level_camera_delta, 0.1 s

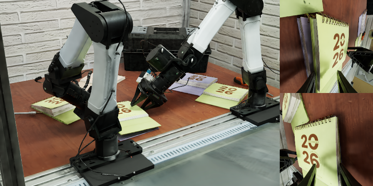R -2 523 1117, -68 73 -3, 68 65 35, 44. L -113 513 1043, 56 66 50, 55 -75 36, 39. Camera 563, 0 39 92, 100 -1 0

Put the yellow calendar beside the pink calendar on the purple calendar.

R486490504501503510499 L497505502501498498499
